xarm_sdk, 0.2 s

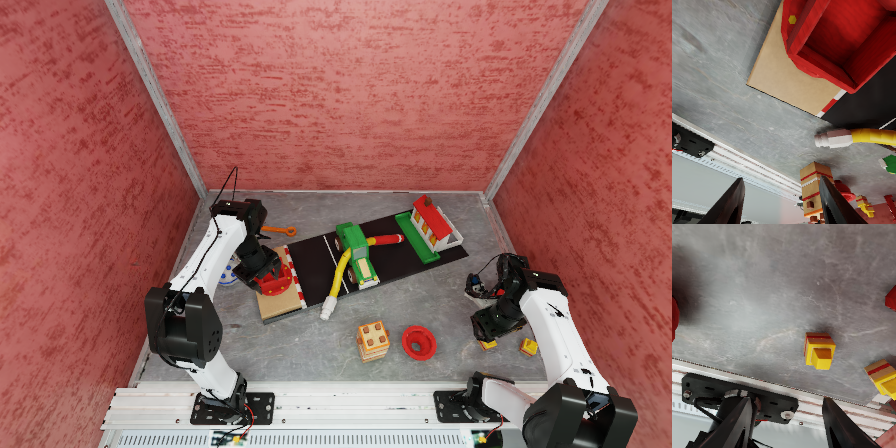R 150 -338 114, -3 0 -100, 33 -94 -1, 51. L 262 230 163, -16 -19 -97, 77 -64 0, 53. Camera -119 58 886, 63 -1 -78, -1 -100 1
right.set_servo_cartesian([149.5, -338.0, 114.0, -179.6, 1.7, 19.5])
right.set_gripper_position(464)
left.set_servo_cartesian([261.8, 230.1, 163.1, -179.8, 14.6, 50.2])
left.set_gripper_position(483)

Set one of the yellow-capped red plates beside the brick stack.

right.set_servo_cartesian([152.2, -359.8, 105.3, -180.2, 0.3, 19.6])
right.set_gripper_position(468)
left.set_servo_cartesian([261.8, 230.2, 163.3, -179.8, 14.6, 50.2])
left.set_gripper_position(476)
